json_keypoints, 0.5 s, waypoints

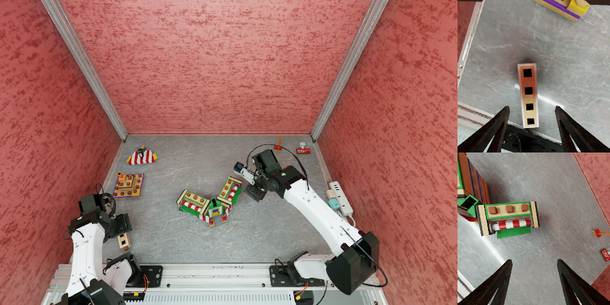R 284 -142 194, 43 26 -87, 81 -54 24, 69. L 149 384 75, 24 11 -97, 45 -89 2, 70. Camera -122 -36 893, 63 -1 -77, -1 -100 1
{"right": {"points": [232.6, -172.3, 298.1, 247.8, -117.8, 183.4, 319.5, -165.2, 204.6]}, "left": {"points": [120.3, 371.3, 191.2, 169.6, 343.6, 76.1, 128.7, 424.3, 74.7]}}

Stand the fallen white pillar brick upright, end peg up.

{"right": {"points": [232.6, -172.3, 298.1, 247.5, -117.6, 183.4, 319.8, -165.4, 204.6]}, "left": {"points": [124.8, 376.0, 139.3, 173.3, 351.9, 23.3, 129.8, 429.9, 23.3]}}
